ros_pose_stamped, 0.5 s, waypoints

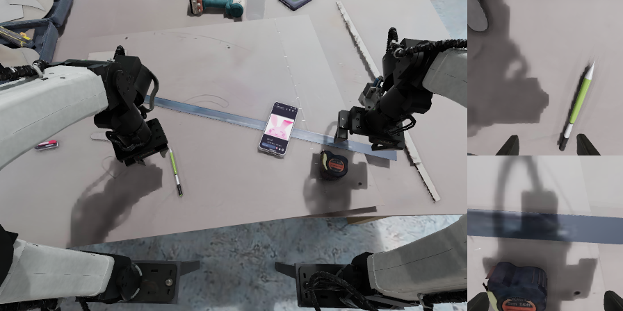R 308 -282 71, -1 3 -100, -20 -98 -3, 88. L 264 206 68, -7 0 -100, 48 -88 -3, 45. Camera 56 0 564, 40 2 -92, 2 -100 -2
right_pose: {position: {x: 0.3081, y: -0.2824, z: 0.0708}, orientation: {x: -0.995, y: 0.098, z: 0.006, w: 0.014}}
right_gripper: {position: 0.0877}
left_pose: {position: {x: 0.2641, y: 0.2059, z: 0.0684}, orientation: {x: -0.969, y: -0.246, z: 0.032, w: 0.010}}
left_gripper: {position: 0.0451}

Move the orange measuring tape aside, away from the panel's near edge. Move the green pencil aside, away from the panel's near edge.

right_pose: {position: {x: 0.2736, y: -0.2500, z: 0.0812}, orientation: {x: -0.990, y: 0.140, z: 0.001, w: 0.004}}
right_gripper: {position: 0.0940}
left_pose: {position: {x: 0.2576, y: 0.1754, z: 0.0738}, orientation: {x: -0.982, y: -0.191, z: 0.005, w: 0.000}}
left_gripper: {position: 0.0448}
